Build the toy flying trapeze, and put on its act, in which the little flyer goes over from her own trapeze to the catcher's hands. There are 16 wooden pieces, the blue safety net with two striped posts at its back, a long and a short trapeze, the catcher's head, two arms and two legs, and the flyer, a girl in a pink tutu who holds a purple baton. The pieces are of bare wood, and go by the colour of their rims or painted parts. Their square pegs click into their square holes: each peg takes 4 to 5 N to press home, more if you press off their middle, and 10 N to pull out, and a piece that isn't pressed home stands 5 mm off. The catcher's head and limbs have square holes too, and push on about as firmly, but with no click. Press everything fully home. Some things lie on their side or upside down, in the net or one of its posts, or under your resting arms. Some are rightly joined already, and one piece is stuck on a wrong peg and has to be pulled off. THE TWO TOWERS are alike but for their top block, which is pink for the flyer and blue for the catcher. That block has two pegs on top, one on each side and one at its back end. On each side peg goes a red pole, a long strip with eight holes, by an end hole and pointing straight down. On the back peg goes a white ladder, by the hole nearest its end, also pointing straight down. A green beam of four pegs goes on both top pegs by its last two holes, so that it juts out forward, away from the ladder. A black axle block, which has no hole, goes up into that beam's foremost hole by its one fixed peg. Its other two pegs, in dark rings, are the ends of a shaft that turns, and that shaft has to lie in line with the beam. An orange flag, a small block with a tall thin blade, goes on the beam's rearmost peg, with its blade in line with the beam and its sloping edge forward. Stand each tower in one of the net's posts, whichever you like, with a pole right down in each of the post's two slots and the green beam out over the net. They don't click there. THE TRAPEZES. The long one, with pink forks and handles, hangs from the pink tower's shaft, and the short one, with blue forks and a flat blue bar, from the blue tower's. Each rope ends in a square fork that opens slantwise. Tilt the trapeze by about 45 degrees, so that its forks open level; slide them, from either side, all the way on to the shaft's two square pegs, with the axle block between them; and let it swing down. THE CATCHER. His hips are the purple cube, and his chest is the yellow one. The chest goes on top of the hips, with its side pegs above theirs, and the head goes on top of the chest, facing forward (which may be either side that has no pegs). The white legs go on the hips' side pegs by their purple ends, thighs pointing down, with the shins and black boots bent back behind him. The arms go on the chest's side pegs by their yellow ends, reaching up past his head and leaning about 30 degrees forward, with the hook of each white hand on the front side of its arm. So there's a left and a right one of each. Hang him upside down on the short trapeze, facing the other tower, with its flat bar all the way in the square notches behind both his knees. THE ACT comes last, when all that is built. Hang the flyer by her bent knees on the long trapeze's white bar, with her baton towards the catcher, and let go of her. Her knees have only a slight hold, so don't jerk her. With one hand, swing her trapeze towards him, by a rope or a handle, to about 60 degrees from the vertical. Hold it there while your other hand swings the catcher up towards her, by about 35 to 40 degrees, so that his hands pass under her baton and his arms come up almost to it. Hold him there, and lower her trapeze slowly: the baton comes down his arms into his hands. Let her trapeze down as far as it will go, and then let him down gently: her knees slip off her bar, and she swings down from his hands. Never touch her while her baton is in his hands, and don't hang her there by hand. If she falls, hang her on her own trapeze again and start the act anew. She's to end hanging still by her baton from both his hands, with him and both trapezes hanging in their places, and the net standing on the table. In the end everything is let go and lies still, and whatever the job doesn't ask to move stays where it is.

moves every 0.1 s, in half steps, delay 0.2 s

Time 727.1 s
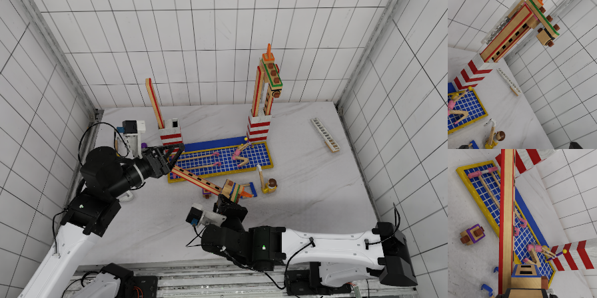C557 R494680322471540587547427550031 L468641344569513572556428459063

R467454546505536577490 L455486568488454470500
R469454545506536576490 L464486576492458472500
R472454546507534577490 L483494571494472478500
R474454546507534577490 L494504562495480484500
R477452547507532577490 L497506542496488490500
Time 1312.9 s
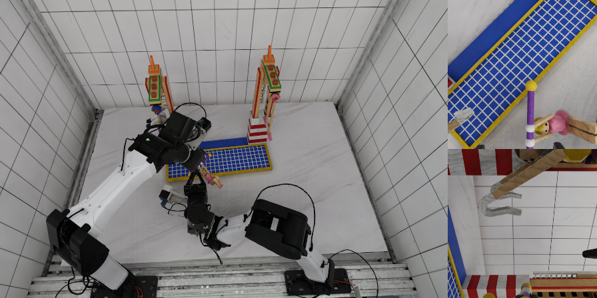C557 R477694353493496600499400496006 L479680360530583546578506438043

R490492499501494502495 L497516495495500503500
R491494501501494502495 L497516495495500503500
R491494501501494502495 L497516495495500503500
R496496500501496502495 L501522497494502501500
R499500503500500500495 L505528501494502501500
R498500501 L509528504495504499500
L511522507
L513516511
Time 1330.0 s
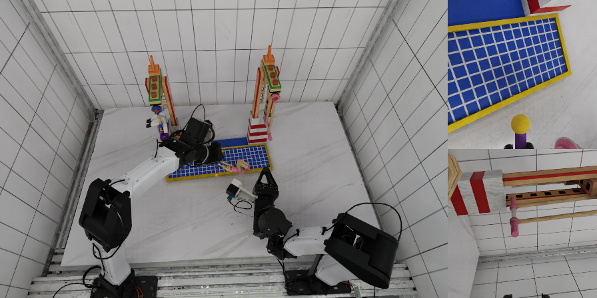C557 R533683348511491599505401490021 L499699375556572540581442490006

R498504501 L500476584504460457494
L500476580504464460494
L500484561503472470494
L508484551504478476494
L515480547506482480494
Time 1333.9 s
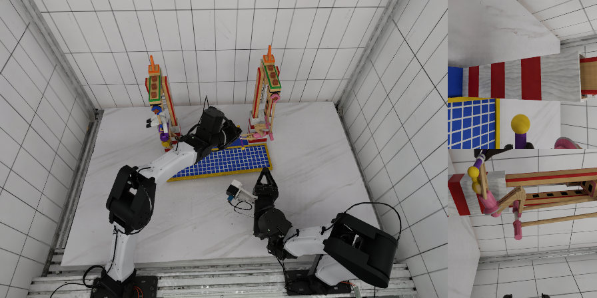C557 R533684348511491599505401491021 L516695395564551558558419507006

L515498502
L516500500
L516502500
L508506498
L501510497
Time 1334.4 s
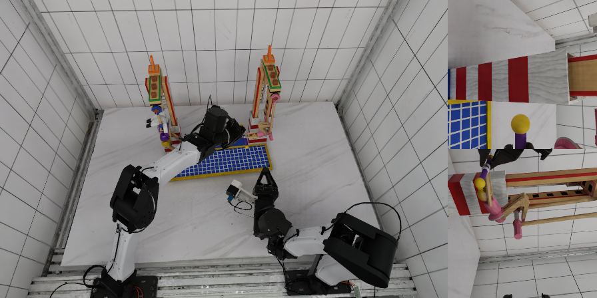C557 R533684348511491599505401491021 L520693396565548559557418505006

L496512498495498503494
L495512499495498503494
L495512496495500503494
L495512496
L495512496
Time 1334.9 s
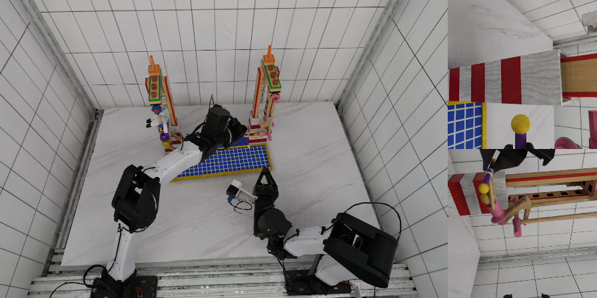C557 R533684348511491599505401491021 L520693396564549559557418505006

L495512496
L495512496
L495512496
L496510498
L496508498
L497506499
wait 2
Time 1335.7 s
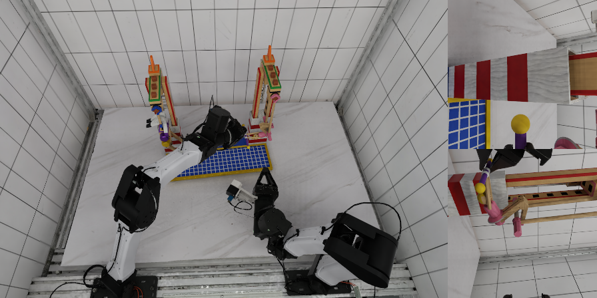C557 R533684348511491599504401491021 L520694396564550558558419507006

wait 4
L497502499
hold
L497502499499502503494
L496502498
hold
L501498497499504503494
L504498500
L508496502
L512496500
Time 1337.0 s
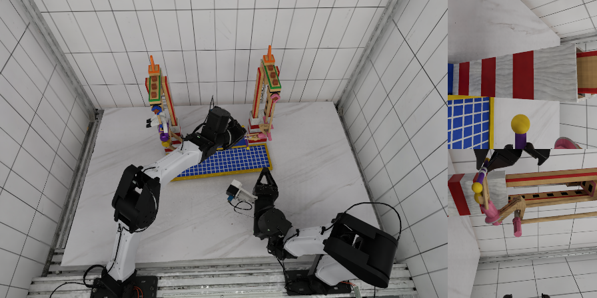C557 R533684348511491599504401491021 L520695395563552557559420508006

L513498499
L512500500
L513498499
L515500498
L517500497
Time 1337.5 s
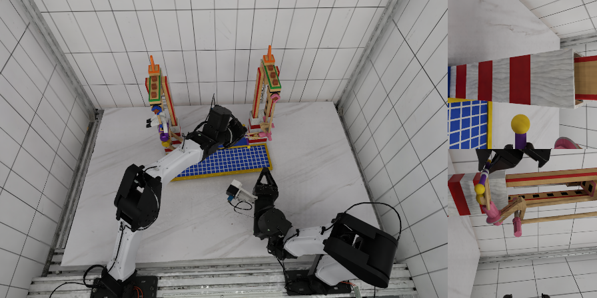C557 R533684348511491599504401491021 L521695397563552557559420508006

L517502497
L515504498
L512502497
L511502498
L508500498
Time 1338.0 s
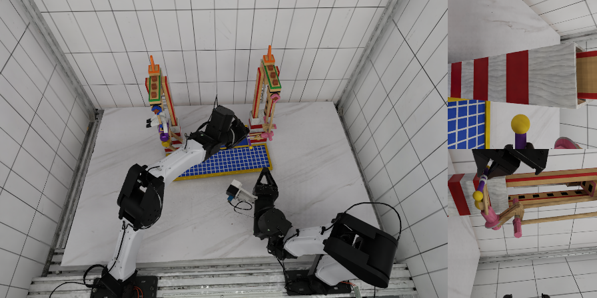C557 R533684348511491599504401491021 L523696396564552556559420508006

L506500499
L506500499
L506500499
L506500499
L506500499
L504500500
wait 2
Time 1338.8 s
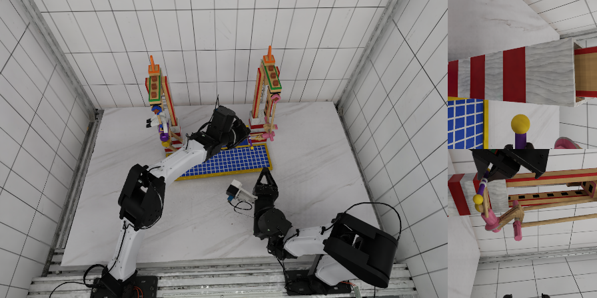C557 R533684348511491599504401491021 L524696396564552556559420507006

hold
L501500502502500499540
L500500500502500499540
L500500500502500499534
L500500500500500500509
L499502498500500500505
hold
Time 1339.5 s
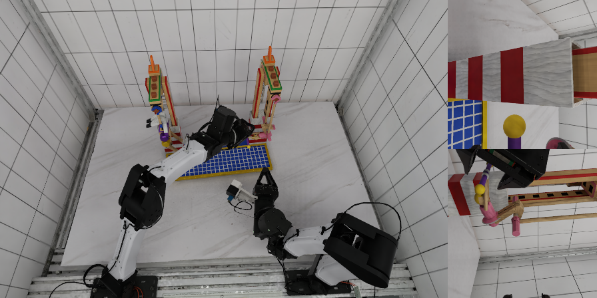C557 R533684348511491599504401491021 L524696396564552557559420507052

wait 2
L492498495
L487494489
L478488483
L471476476
L465452474
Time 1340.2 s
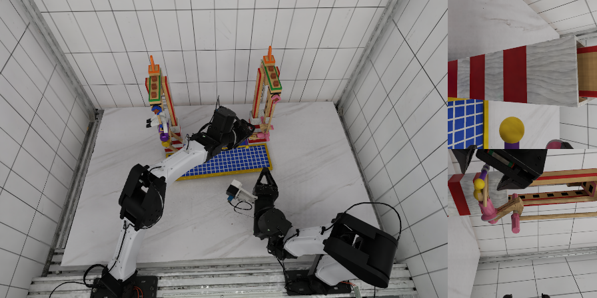C557 R533684348511491599504401491021 L523700395563554555561421509052

L468428475507500496500
L470424478509500495500
L472436482509502495500
L472454482
L474464485
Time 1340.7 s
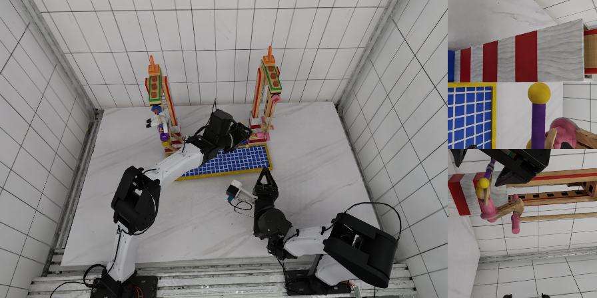C557 R533684348511491599504401491021 L520695391563554556560421508052

L474462488
L472456489
L471450487505500497500
L474452492507500496500
L478456495505500497500
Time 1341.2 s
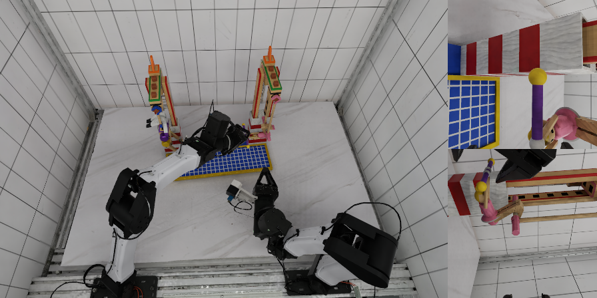C557 R533684348511491599504401491021 L518695389563554555561421508052

L481466495
L481468495
L481468495
L481470495
L481470495
L481470495
L481470495
L481470495
L484470496
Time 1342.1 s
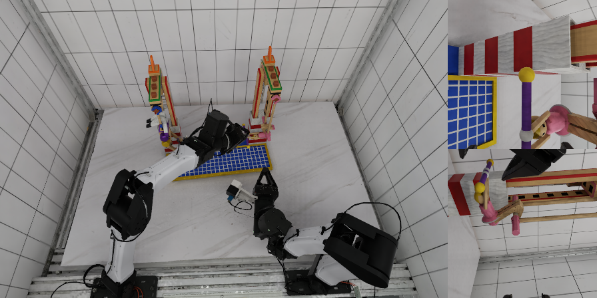C557 R533684348511491599504401491021 L517692388563553556560421508052

L491480496
L498494497
L500508496
L501510497
L501510497
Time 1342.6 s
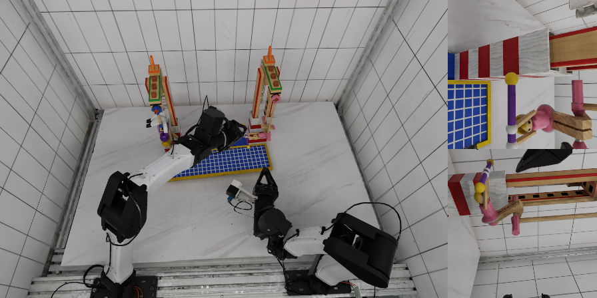C557 R533684348511491599504401491021 L516688388564551557559420506052

L501510497
L501510497
L501510497
L501510497
L501510497
L501510497
R500500500500498504500 L495506499502500503500
R499498498501498509500 L487502501506498506500
R501494506503492524507 L470496504516492514500
R502488515505488535507 L456482508528488518500
R505482523505486546508 L443470511539484521500
R504478526505482553505 L438460514545482524500
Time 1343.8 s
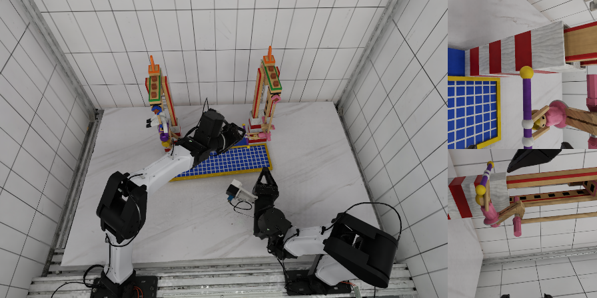C557 R533684349510492599511401490027 L513691387560554559564423505052

R500478526504482556506 L435458512547482527500
R498476527503480559500 L434458510549480531500
R493474527502480560506 L431458502549480531500
R495470526501480563500 L432456497549478534500
R496470524501482563505 L433454490549480534500
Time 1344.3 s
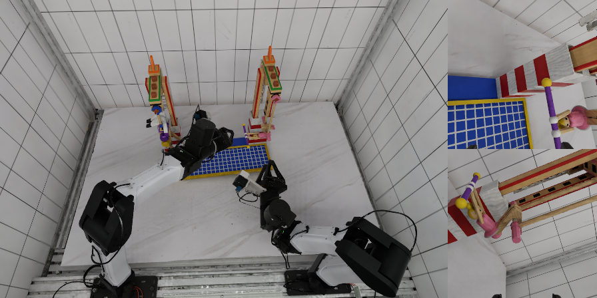C557 R536683354506493600541409492037 L500688385546548575577437493052

R496472524499482564500 L434450484549478534500
R496474521498484562505 L433452475547478535500
R496470521496484563500 L436452469544478534500
R497466518496484563505 L433454463542478535500
R497466518496486563500 L428454459542476535500
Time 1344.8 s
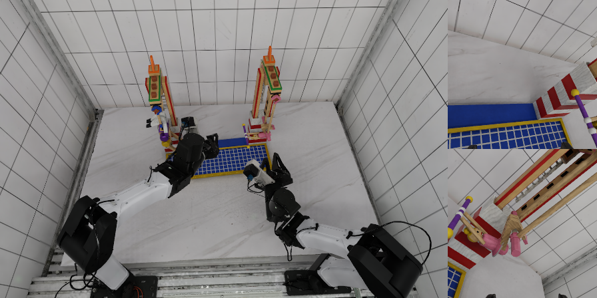C557 R538680359500497600573432498045 L484683378526535590591461489052

R496472512499488548500 L449462475532480525500
R493474511498488543500 L450464472531480523500
R494472513498488546500 L446468465529478524500
R496464512500492542500 L450478465522482521500
R495458515501492544500 L445474461525480522500
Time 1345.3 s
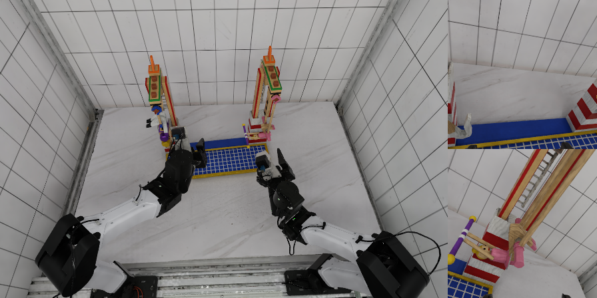C557 R538679362495501600587452505047 L474679371513523596597479492053

R496458516499490545500 L440472459526478524500
R498462515501492539500 L445482461522480521500
R495460519501492537500 L444480466521478522500
R491462520502492534500 L446478472521478520500
R493462523503494531500 L446484472519480519500
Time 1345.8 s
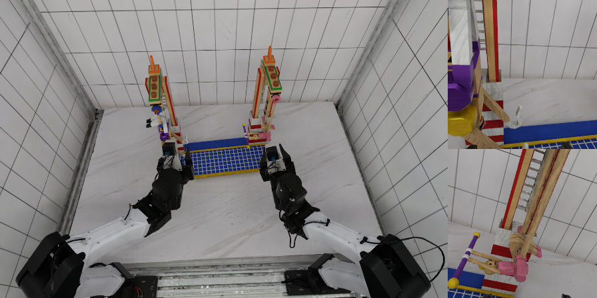C557 R539676365492502600596473509047 L463677363500512599600495500053

R492470517502494522500 L462484481514484515500
R493478516502496515500 L472482501513488511500
R493480516502496511500 L478482514511490507500
R494478518502498508500 L481490519509490506500
R495476515504498507500 L482500520504492507500
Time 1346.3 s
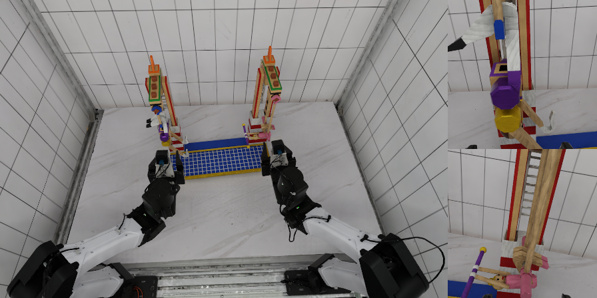C557 R538674368489502599598485511047 L455674360492503600600505508053

R494474513506498506500 L489504521501494506500
R496476509506500506500 L493502516502496503500
R498474508506500506500 L499500517
R499472505508500505500 L501500521
R499470505508500505500 L503498524
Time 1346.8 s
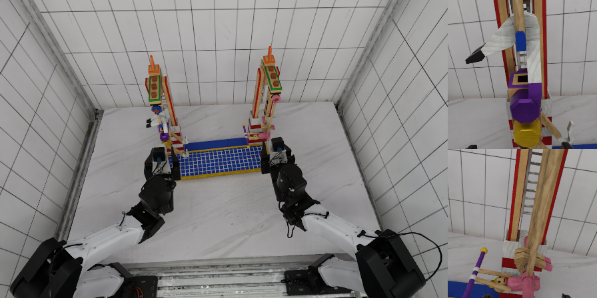C557 R538675370489504599598486512047 L452674362487501599599508513053

R498472504508500505500 L506496522
R498470504508500505500 L509490518
R498470504508500505500 L510488513
R498470504508500505500 L509490511
R498470504508500505500 L509490511
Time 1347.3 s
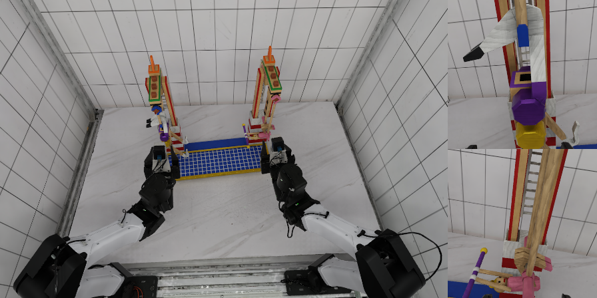C557 R538675370488504599598486512047 L451675364487502599599510513053

R498470504508500505500 L509490511
R498474504508500505500 L509490511
R499482503505500504500 L509490511
R500490500 L509492511
R500492500 L505492509
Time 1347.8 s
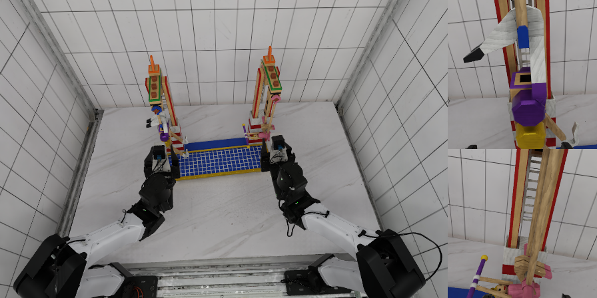C557 R538672371488501599598487512047 L451675364487501599599509513053

R500492500 L503496505
R500494500 L502496503
R500494500 L502498503
R500494500
R500494500
R500494500
R500494500
R500494500
R500496500
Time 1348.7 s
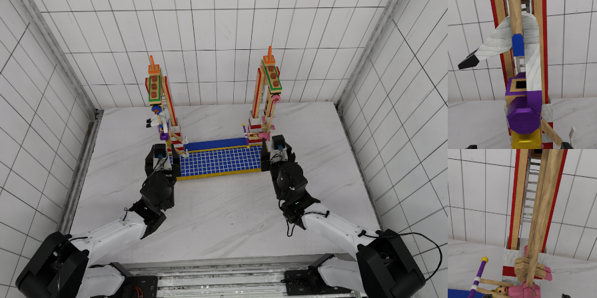C557 R538672371488501599599488512047 L452674365487501599599509513053

hold
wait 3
R498498513 L497500511
R498500524501500502500 L496500524501498502500
R497502537502500503500 L498500534
R496506540 L499500536
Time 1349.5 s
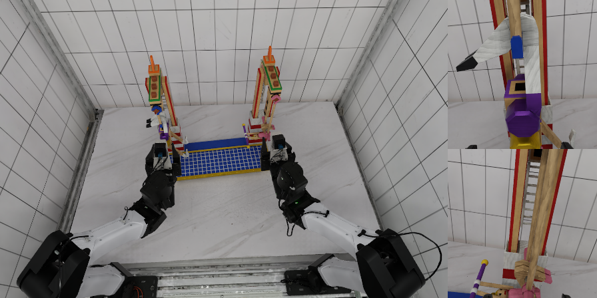C557 R537671372489500599599488511047 L452674367486500599599508513053

R493504535 L499496533
R494498529 L499494529503502501500
R493496527 L501496528
R494498529 L501498528
R494502529 L501498528
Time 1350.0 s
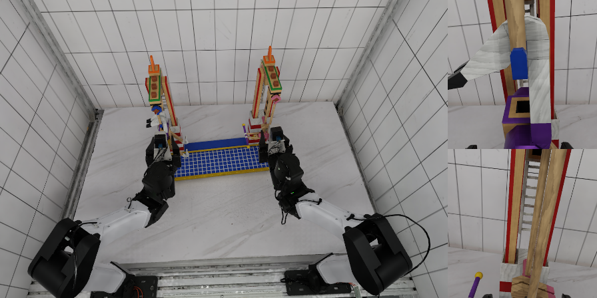C557 R537671379489499599599489511047 L451674374485500599599508515053

R494504529 L500498526
R495504526 L500498523
R496504524 L500500523
R495504515499498503500 L501502513
R493506507 L501502506
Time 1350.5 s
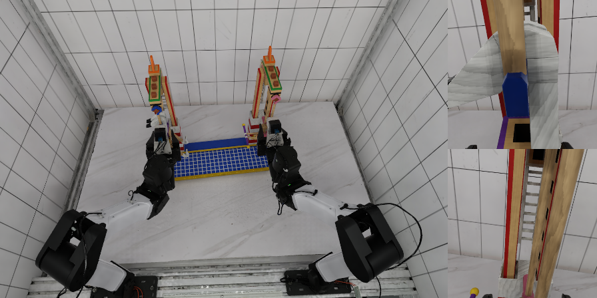C557 R536671385489499599599490511047 L450673380486499599599508514053

R489506502498498508500
R487506501497498511500
R481504500496498516500
R476504498495498519500
R469504495496498524500
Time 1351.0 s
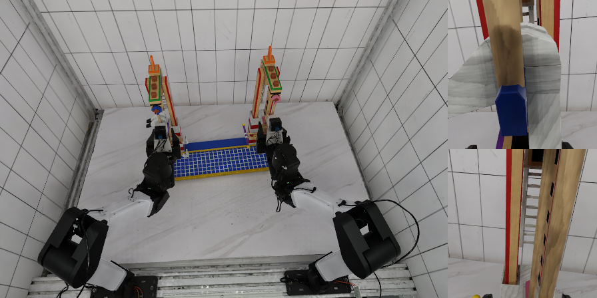C557 R535670386488498599599495511047 L450673381486500599599508514053

R470506497493500527500
R470506497493502530500
R472504496493502530500
R472504496491502531500
R475506497490502530500
